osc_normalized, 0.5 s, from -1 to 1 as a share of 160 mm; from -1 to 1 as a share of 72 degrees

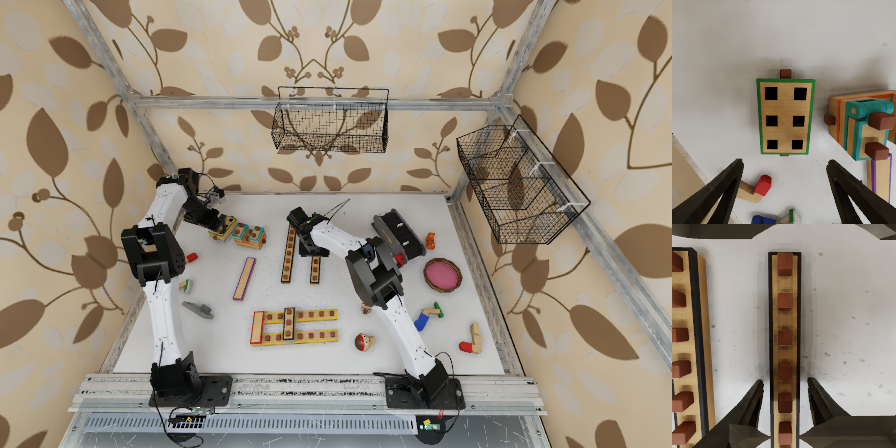R 441 0 25, 36 -1 -93, -1 -100 1, 48. L 508 376 81, 17 -7 -98, -36 -93 1, 90. Camera -112 -76 867, 63 1 -78, 1 -100 0

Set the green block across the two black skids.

[0.002, -0.007, -0.001, -0.001, -0.002, -0.002, -0.03, 0.018, -0.005, -0.117, 0.000, 0.002, 0.000, -0.91]
